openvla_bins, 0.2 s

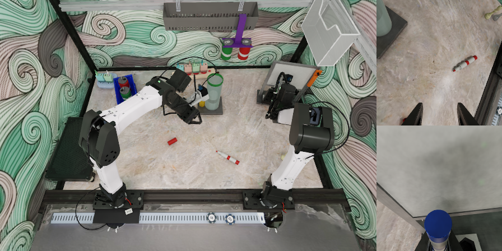R 421 -177 990, 17 -60 78, 96 29 1, 17. L 35 -28 832, 60 42 69, 46 52 -72, 41. Camera 876, -2 -51 -86

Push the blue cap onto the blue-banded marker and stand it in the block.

125 127 127 127 134 118 0 128 128 128 128 128 128 111
